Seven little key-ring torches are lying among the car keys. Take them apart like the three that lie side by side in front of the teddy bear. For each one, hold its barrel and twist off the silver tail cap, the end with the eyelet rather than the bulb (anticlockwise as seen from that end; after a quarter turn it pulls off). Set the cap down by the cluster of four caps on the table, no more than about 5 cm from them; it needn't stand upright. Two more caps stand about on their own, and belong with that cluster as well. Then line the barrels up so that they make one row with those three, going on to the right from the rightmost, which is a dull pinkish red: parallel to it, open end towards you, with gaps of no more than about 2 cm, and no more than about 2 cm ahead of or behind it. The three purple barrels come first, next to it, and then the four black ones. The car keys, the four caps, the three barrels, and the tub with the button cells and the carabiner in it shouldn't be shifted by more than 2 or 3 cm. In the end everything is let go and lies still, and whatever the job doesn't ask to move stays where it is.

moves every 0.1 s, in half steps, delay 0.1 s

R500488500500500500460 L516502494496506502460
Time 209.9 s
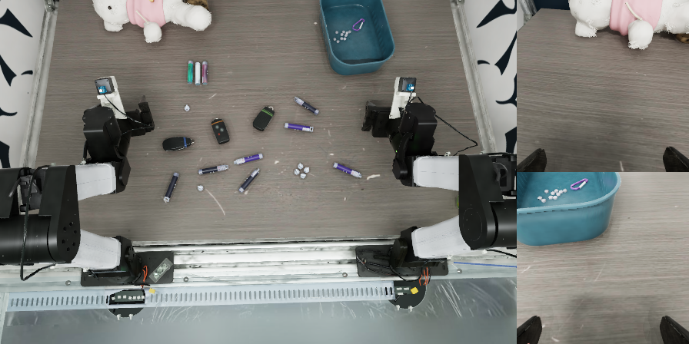C573 R582705359501553585600500500093 L423701358489545589599498513092

R500474500500500500460 L532502487491514503460
R477448495497492498460 L572504470479530510460
R454422494495482497468 L610498454473546516477
R414420485493476493478 L642498442468558520487
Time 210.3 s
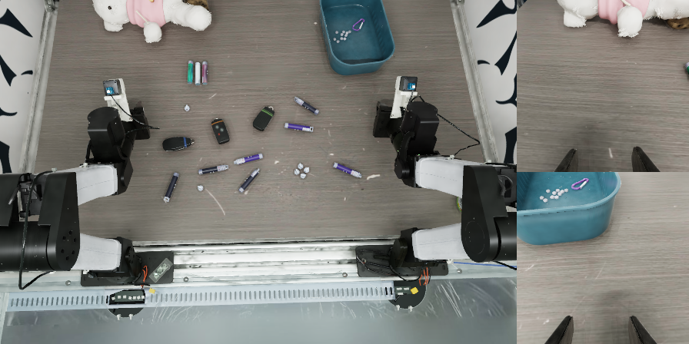C573 R581701358500554584600499501036 L429702355495550586600501505039

R385438469485474490494 L652504434463562521500
R370466454479476489500 L654510430460562525500
R378474450480484487500 L652510426459562526500
R398472458484492488500 L648510422461562527500
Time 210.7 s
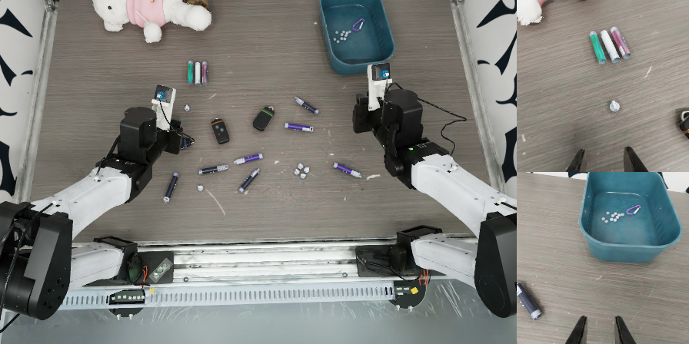C573 R559689355485556581598496521022 L455701346519564575595508469031

R413468465489496488500 L643508421463562528500
R447470478495502490500 L641516422461568532500
R469476485495504492500 L639526421458574535500
R495492492497508493500 L621534426457586537500
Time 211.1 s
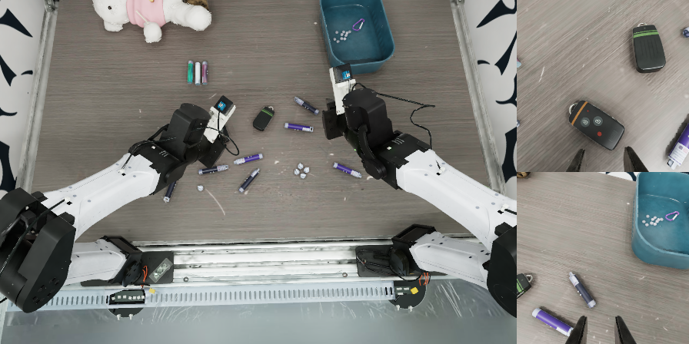C573 R543684350481560577595492530022 L482701336533578553575512435031

R504496498498508496500 L606540428457596537500
R503496502499508497500 L563538443463582531500
R502494504 L529532452470566524500
R500490504 L502518461479542515500
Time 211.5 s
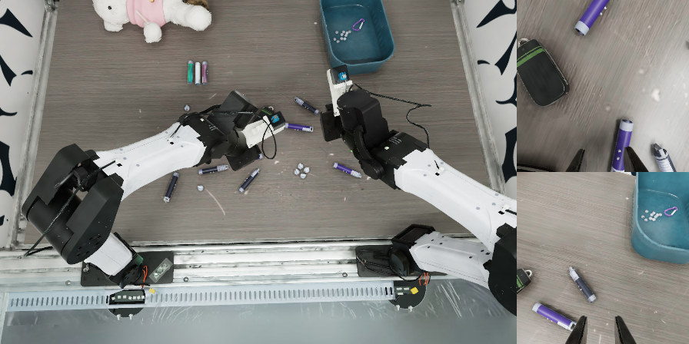C573 R543684349484563576595490528022 L499707329535591523541507409031

R497488505 L497506472486526507500
R497486505 L499498483492514502500
R496486507 L502496489494510501500
R496486507 L504494493496506500500
